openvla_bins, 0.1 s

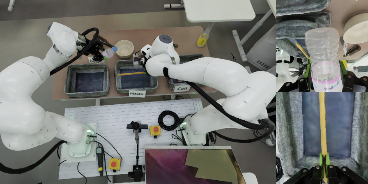R 52 -134 1076, -25 36 90, -9 -93 35, 7. L -201 -236 1011, 67 22 71, -8 -93 36, 55. Camera 1070, 0 -36 -93

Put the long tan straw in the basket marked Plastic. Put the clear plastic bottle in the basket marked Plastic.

129 134 144 128 129 128 22 128 128 128 129 127 128 47
